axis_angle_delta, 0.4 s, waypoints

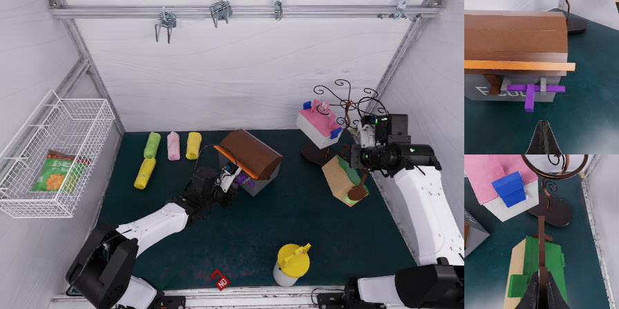R 354 -328 291, 64 -5 -76, -7 -100 0, 9. L 340 45 152, 60 -63 -49, -73 -69 1, 0. Camera -133 63 875, 65 -1 -76, -2 -100 0

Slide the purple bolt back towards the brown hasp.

right position: 3.0 -5.3 4.6; rotation: -0.12 -0.92 -0.38 11.0; gripper: 0.0
